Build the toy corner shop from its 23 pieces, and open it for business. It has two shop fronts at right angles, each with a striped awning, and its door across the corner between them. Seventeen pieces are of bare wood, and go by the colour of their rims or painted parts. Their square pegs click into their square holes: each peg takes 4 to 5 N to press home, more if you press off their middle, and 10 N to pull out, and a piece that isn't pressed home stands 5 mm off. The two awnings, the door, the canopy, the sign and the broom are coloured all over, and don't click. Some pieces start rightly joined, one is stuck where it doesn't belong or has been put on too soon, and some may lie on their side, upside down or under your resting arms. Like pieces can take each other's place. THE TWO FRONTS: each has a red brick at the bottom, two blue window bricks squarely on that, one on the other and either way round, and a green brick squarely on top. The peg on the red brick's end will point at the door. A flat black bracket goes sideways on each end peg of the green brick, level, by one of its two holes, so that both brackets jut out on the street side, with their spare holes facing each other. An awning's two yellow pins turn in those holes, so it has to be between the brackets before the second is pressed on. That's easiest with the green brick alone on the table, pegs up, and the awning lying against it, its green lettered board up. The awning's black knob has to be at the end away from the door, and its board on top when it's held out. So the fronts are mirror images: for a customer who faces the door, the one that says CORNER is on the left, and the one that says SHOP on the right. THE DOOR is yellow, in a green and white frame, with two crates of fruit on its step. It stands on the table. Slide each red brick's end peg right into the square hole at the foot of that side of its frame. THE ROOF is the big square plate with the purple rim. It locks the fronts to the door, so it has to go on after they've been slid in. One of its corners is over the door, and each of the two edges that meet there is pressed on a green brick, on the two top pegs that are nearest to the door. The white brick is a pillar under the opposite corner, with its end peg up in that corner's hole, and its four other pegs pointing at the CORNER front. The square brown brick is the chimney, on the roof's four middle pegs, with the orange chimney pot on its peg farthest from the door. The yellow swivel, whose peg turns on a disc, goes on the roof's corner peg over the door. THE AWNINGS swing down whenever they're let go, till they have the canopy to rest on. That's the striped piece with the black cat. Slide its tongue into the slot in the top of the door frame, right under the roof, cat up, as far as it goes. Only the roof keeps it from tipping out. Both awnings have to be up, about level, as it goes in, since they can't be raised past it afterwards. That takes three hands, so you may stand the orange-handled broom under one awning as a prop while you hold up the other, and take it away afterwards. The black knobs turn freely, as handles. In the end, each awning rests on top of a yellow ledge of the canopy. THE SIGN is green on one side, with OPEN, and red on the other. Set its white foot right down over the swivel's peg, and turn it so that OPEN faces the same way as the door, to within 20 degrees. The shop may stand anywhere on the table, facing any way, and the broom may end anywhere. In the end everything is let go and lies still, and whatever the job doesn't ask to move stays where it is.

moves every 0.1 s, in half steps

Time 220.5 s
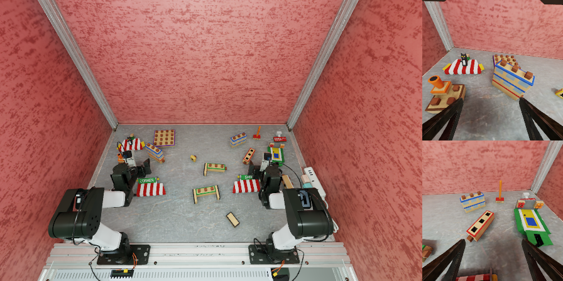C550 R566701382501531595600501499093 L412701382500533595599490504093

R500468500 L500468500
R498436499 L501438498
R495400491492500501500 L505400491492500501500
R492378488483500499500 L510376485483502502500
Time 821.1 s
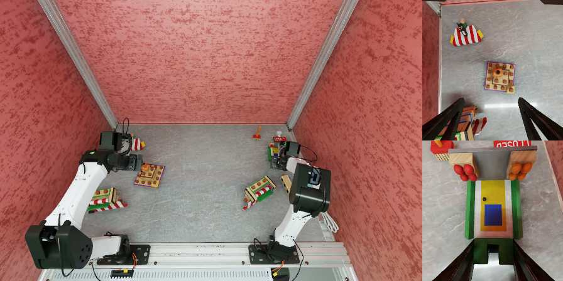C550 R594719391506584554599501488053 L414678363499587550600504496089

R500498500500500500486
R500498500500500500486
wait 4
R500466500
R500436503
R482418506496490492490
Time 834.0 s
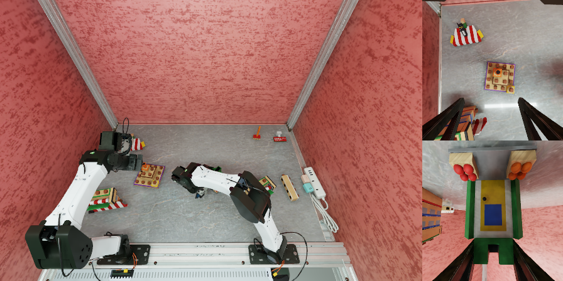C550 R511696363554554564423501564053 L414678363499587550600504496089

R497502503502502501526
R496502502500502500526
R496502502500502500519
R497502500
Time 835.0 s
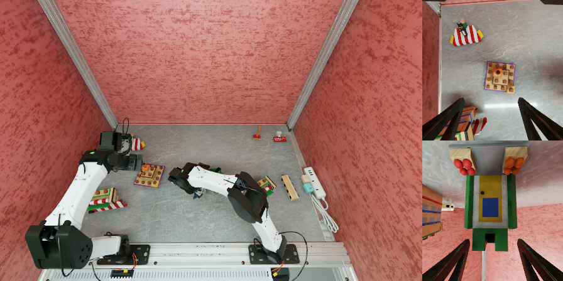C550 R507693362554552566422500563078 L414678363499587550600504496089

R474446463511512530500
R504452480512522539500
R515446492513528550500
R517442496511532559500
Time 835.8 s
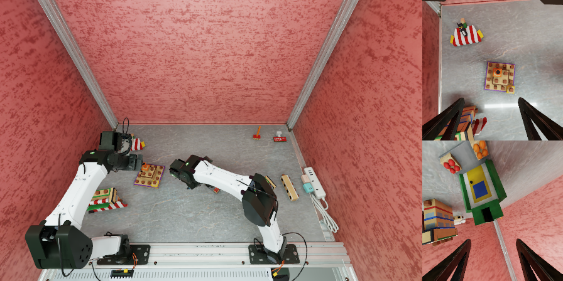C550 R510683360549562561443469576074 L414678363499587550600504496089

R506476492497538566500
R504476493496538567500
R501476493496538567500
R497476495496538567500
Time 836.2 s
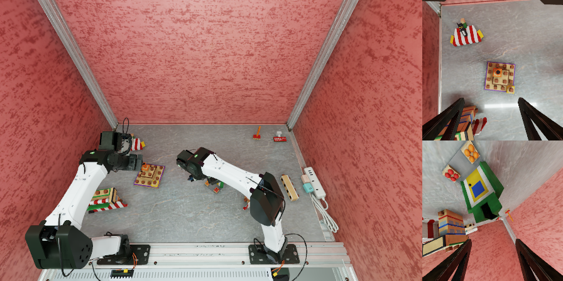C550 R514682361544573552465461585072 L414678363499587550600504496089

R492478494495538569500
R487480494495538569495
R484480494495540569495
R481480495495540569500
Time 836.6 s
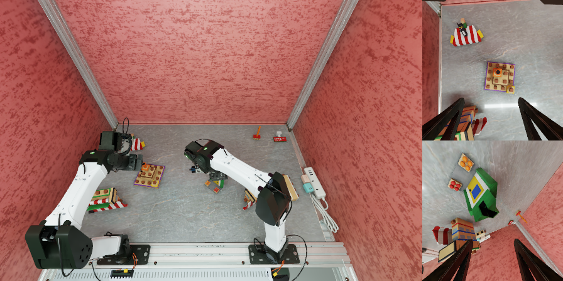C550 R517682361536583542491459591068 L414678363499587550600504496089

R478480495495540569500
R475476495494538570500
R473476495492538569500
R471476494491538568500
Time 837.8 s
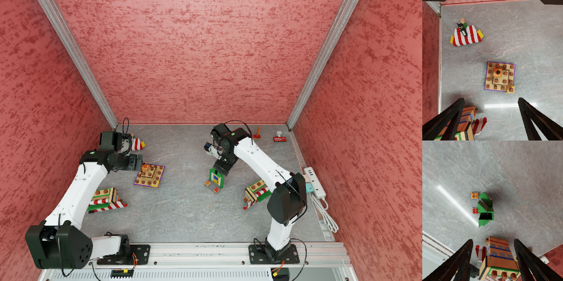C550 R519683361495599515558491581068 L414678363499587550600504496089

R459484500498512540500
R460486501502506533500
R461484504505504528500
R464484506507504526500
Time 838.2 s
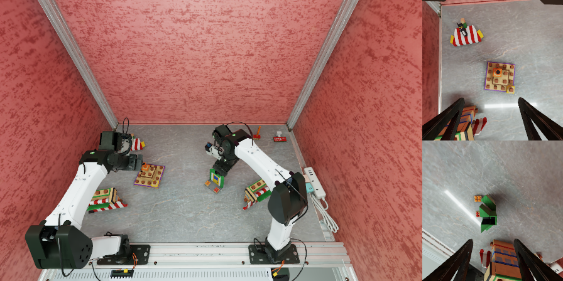C550 R517686361490599513562496579068 L414678363499587550600504496089

R466480506505504525500
R468474504506502524500
R468470504506502524500
R469470503506502524500
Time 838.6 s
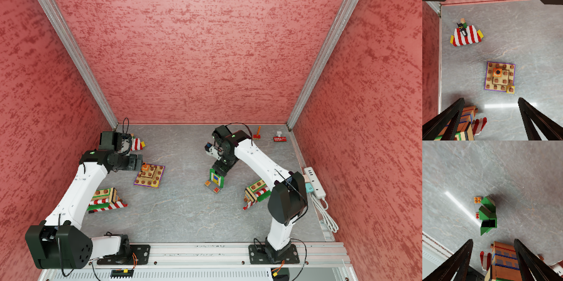C550 R517687361489599513562496578068 L414678363499587550600504496089

R472470503505502522500
R470470501505500522500
R472470500505500522500
R472470500505500522500
R472470500505500522500
R472470500505500522500
R472470500505500522500
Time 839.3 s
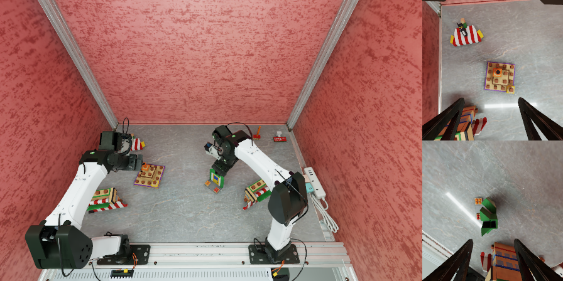C550 R516686361487598514562497578068 L414678363499587550600504496089

R476472501505500519500
R482480500503502515500
R489492501501502508500
R492498501
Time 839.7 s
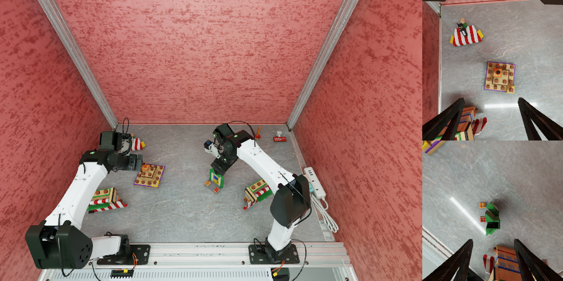C550 R514684361481597516563499578068 L414678363499587550600504496089

R494500501
R494500501
R494500501
R496500499
R496500499
R494500501
R494500501
R494500501
R496500499
R494500501
R493518502
R489536504
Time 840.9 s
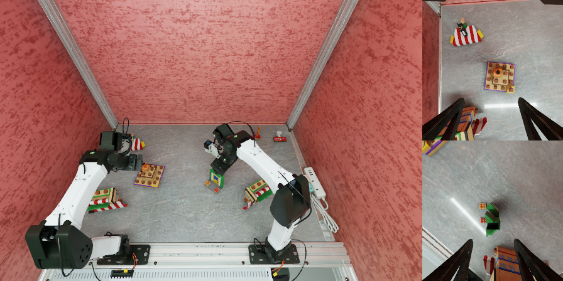C550 R514685362481597516563500578068 L414678363499587550600504496089

R489548504
R488544508
R484536513
R483532514
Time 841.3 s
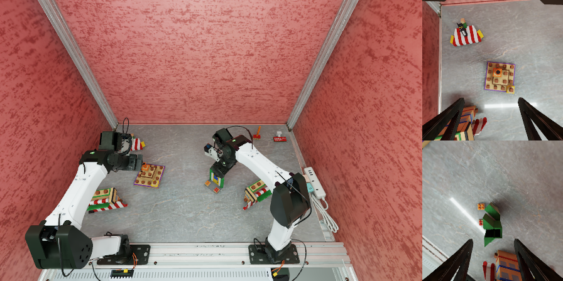C550 R513691362481597516564500577068 L414678363499587550600504496089

R483534512
R484538510
R485532506
R485532506
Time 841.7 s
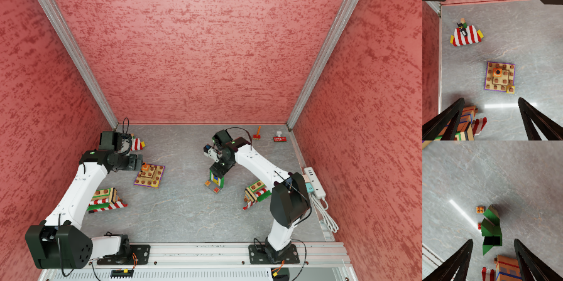C550 R512693363479596518564499577068 L414678363499587550600504496089

R488536505
R489542504494498498500
R490544502494498498500
R489544504494498498500
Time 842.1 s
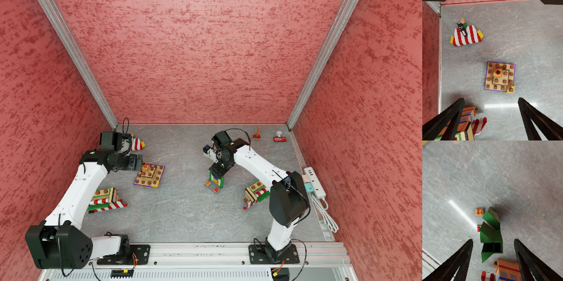C550 R512695364479596518564499577068 L414678363499587550600504496089

R489540501
R489534501
R490528499
R492526501494498498500
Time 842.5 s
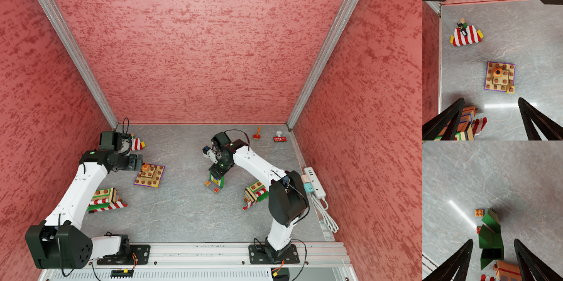C550 R511697364479596518564499577068 L414678363499587550600504496089

R493524499494498498500
R493524499494498498500
R493524499494498498500
R493524499494498498500
R493524499494498498500
R493524499494498498500
R493524499494498498500
R493520499
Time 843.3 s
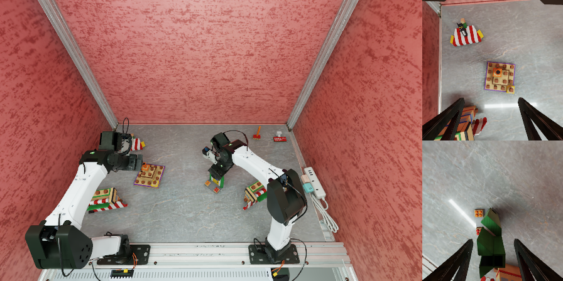C550 R511700364480597516563500577068 L414678363499587550600504496089

R494508498
R497498500
R499496502
R500496503
R500496503
hold
R500496503
R500496503
R500496503
R499496502
R499496502
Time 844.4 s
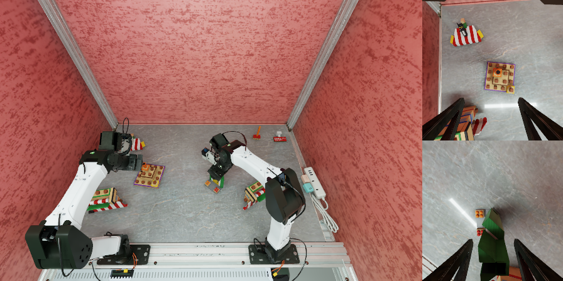C550 R510700364480597515563501578068 L414678363499587550600504496089

R500496503502502501460
R499496502502502501460
R500496503502500501468
R500496500500500500486
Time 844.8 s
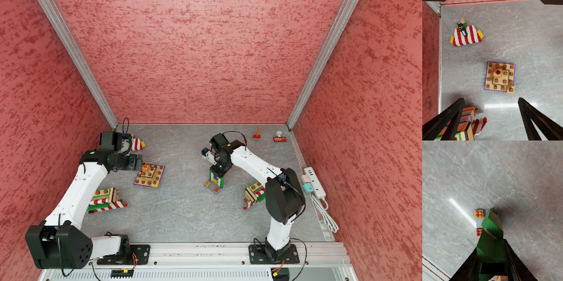C550 R510700364480597515563501578031 L414678363499587550600504496089

R500496500500500500486
R500496500500502500486
hold
hold
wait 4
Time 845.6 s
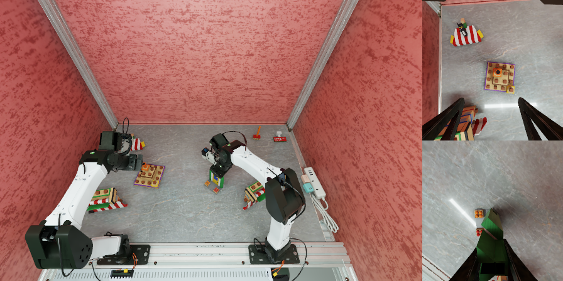C550 R510700364480597515563501577031 L414678363499587550600504496089

hold
hold
hold
hold
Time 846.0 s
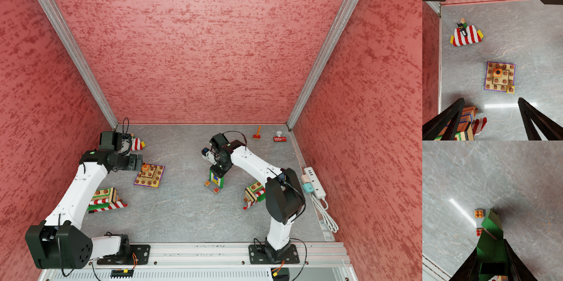C550 R510700364480597515564501577031 L414678363499587550600504496089

hold
R500468503
R499438502
R488424495501486498490
R478432482500472497490
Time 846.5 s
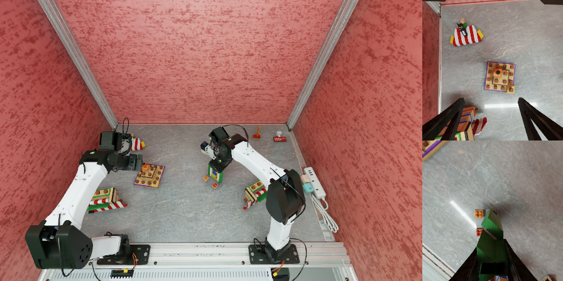C550 R508689366478596518562500578031 L414678363499587550600504496089

R473464464495458493490
R470492454492450491490
R469508453491444490490
R467510455492442491490
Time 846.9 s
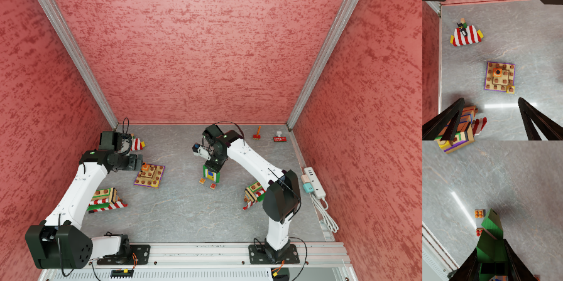C550 R503685361478597512543499590031 L414678363499587550600504496089

R465506458494442495490
R464504459494442498490
R464504459496442499490
R464506459496442499490
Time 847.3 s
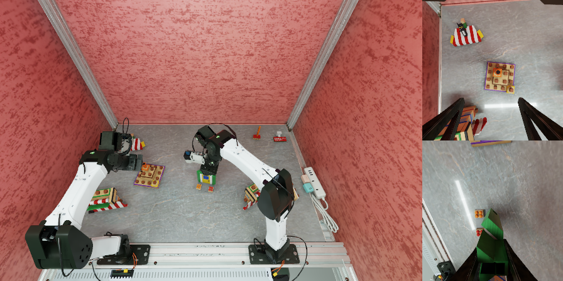C550 R496685356477597505518499598031 L414678363499587550600504496089

R465508455496440499490
R465510455494440501490
R466512453494440501490
R467516455494442501490
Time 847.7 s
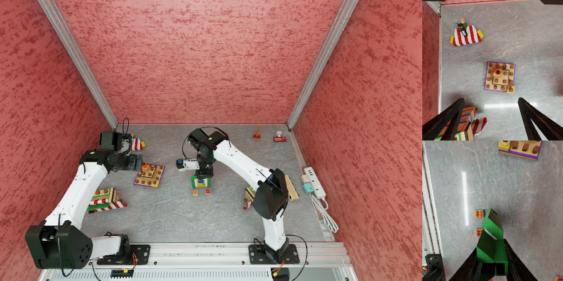C550 R490685351476597499490499600031 L414678363499587550600504496089

R480514465496458502490
R486520470496466502490
R491526474494472501490
R491532474494474501490
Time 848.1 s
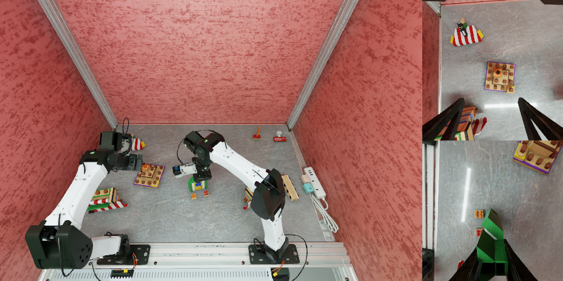C550 R487686347476597496475498597031 L414678363499587550600504496089

R495534475493478499490
R497536482493484499490
R499536489493490499490
R501538490493492499490
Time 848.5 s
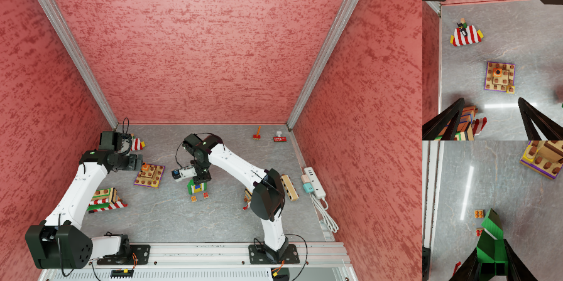C550 R486689346476597494469499595031 L414678363499587550600504496089

R501540490493494499490
R501540490493494499490
R501532490494494501490
R501526490494496501490
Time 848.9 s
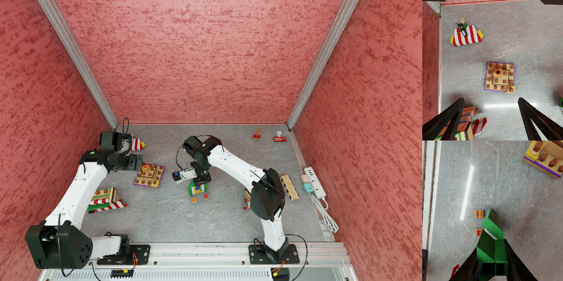C550 R486692346477597493469499595030 L414678363499587550600504496089

R501520490494496501490
R501518490494496501490
R502516488493496499490
R502516488493496499490
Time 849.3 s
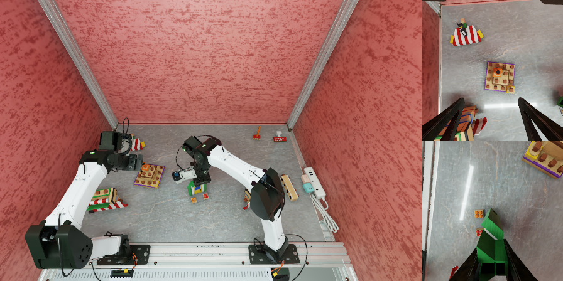C550 R486692346476597494469498595030 L414678363499587550600504496089

R503516487493496499490
R503516487493496499490
R503516487493496499490
R503516487493496499490
R503516487493496499490
R503514490493496499490
R501510493
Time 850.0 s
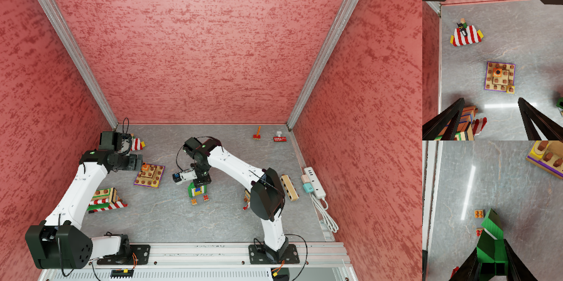C550 R486693345477597491467501595030 L414678363499587550600504496089

R500506497
R501504498
R501504498
R500504500
R500504500
R502504501
R502504501
R500504500
R500504500
R500504500
R502504501
R500514500
R500522500
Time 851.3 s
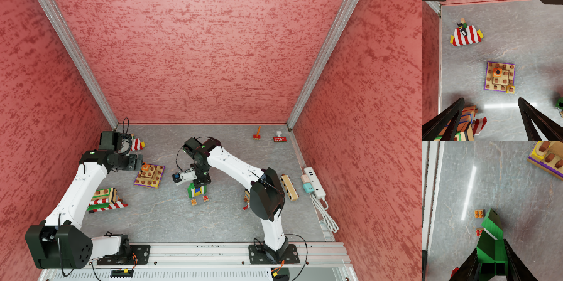C550 R486694344476597490467501594030 L414678363499587550600504496089

R501524498
R500520500501500498490
R499518502
R499514502
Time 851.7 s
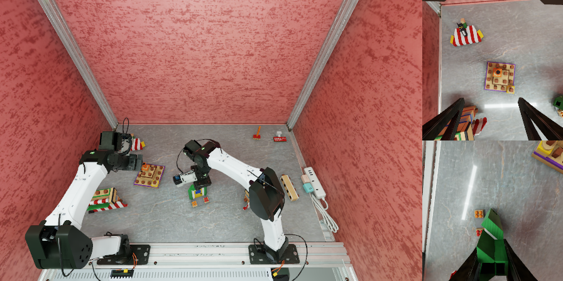C550 R486697344477597490467502594030 L414678363499587550600504496089

R499514502
R497512503
R500514503
R502514501
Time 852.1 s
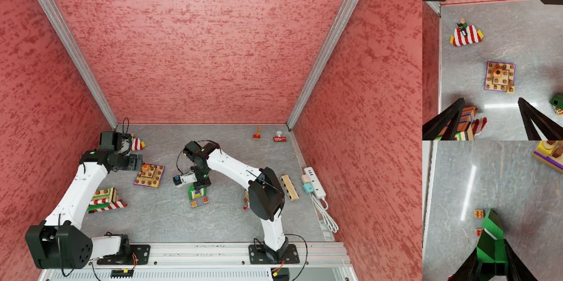C550 R486699344476597490467501594030 L414678363499587550600504496090

R502512501
R502506501
hold
hold
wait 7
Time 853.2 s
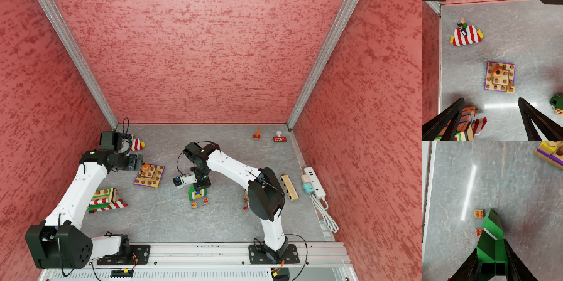C550 R486700344477597490467502594031 L414678363499587550600504496090

R502502501500500497527
R500502503500500497527
R500500503501500498518
hold
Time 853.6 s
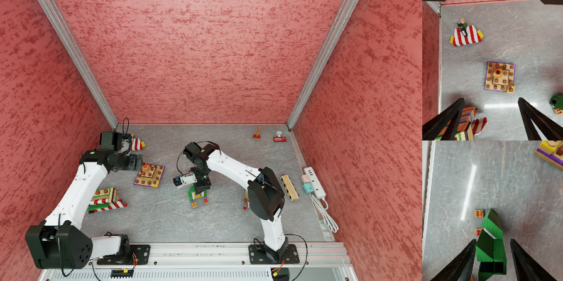C550 R486700344477597490466501594056 L414678363499587550600504496090

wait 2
R508470506 L491500495496508507500
R514442509 L479500491493516515500
R514440509 L478500489493516515500
R529432506502506501500 L476500485490522518486
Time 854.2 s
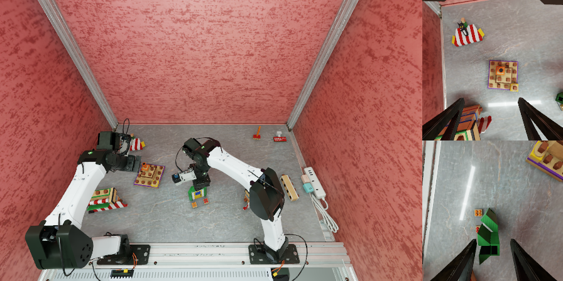C550 R485694345476597492466499594056 L412678362497588548599508491087

R547432503501512498500 L474498484489526519486
R559414505503518500500 L471498481486528523492
R543414505507514504500 L479498485490522518500
R551410501511522506500 L478498482487526518491
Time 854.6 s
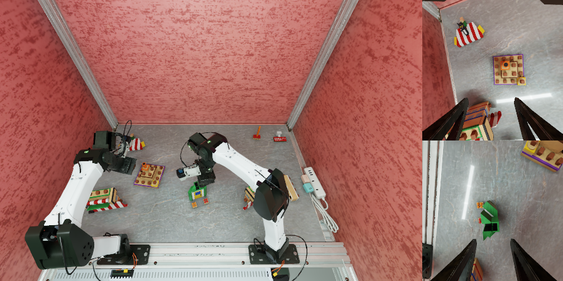C550 R491687347476597494472499596056 L408678360495589545597515480074

R565418497510530503500 L473498480486528520491
R572428498509534502500 L470498477485528521495
R585436495509540502500 L468498473482534522493
R589444490507544501500 L466500469480538525493
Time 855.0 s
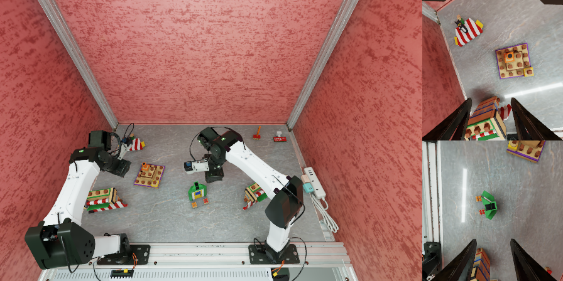C550 R501677347474597503487494599056 L403678357492591540592522467064

R574458489506538499500 L472498474481534520500
R577460489507542501500 L473500470479538522492
R582466485509546502500 L471498466478542520493
R569474489507538501500 L476500470480534517500
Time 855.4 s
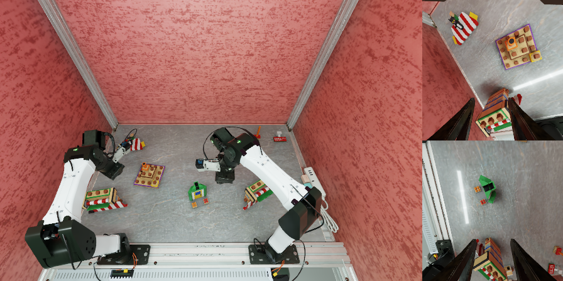C550 R512673344477597509506492599056 L398678354489593535582528451055

R570472491510542503500 L474498465479536516493
R574476489512546505500 L475500461475542518493
R588488482510554503500 L467498455472548518489
R591486482513556506500 L467498452469552518493
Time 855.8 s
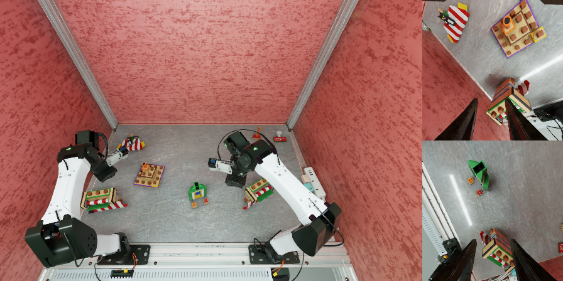C550 R524672341480596517527489596056 L393677349487595528570529434044

R577498486515552507500 L470498449467554514495
R569514489515548507500 L472500446466556513500
R544528497512536505500 L476500444465556510500
R523532506512524505500 L479502441465558507500
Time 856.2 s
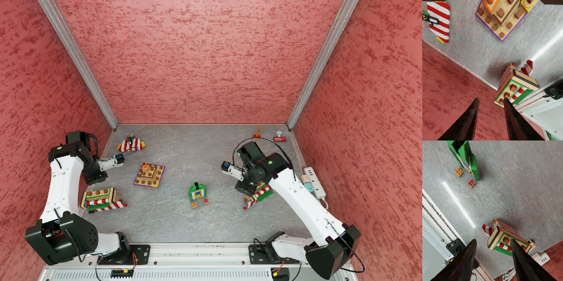C550 R534676336483596523546486588056 L387676343485597519550524417041

R506516515511514506500 L482504441463558503500
R502502517511510506500 L483506442463556501500
R500488518512508507500 L493504455470542498500
R501486514511506506500 L498510459473536495500
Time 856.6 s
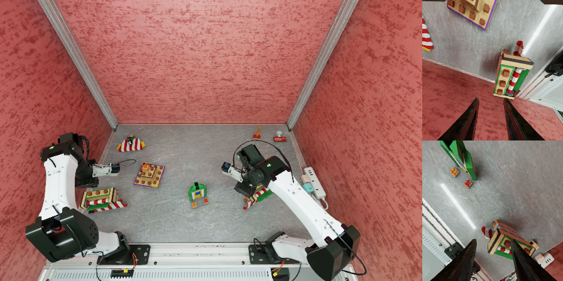C550 R534679337483595525548486586056 L384677338487599510529513405041

R504488511509506505500 L499514463474530494500
R505490507507504504500 L500516466475526492500
R505490507507504504500 L503520471480518493500
R505490507507504504500 L506520477485512493500
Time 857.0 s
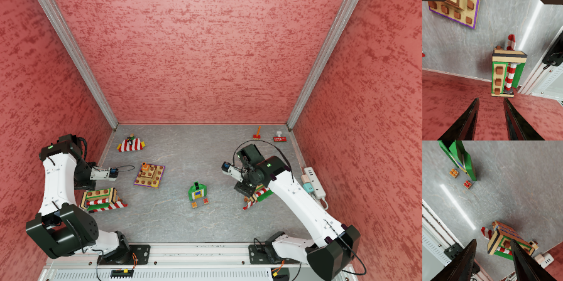C550 R534678337483595525548486586056 L382679336488599504519506402041

R505490507507504504500 L508522478487508494500
R505490507507504504500 L507526480488504493500
R505490507507504504500 L507526482489504494500
R505490504506504502500 L504522485491502495500
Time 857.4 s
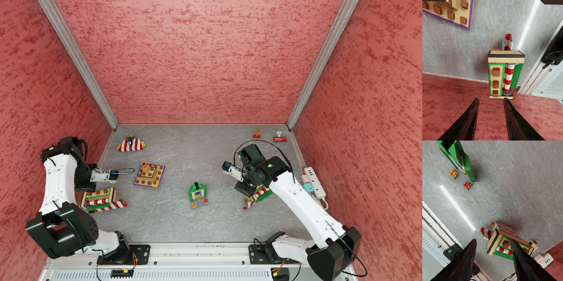C550 R534678338482595527549484586056 L382681334489599502517504402041

R503492503 L506518487491502495500
R502498501 L507512488491502495500
L506510487491502495500
L507510485491502495500
L507510485491502495500
L507510485491502495500
L507510485491500495500
L507510485491500495500
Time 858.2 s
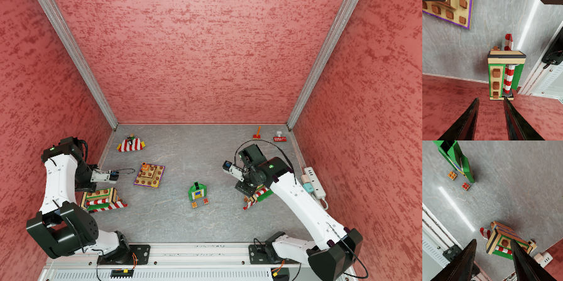C550 R535677338482594529550484585056 L382682335489599502517503402041

L507510485491500495500
L507510485491500495500
L507510485491500495500
L507508485493500496500
L507506488494500495500
L506502489
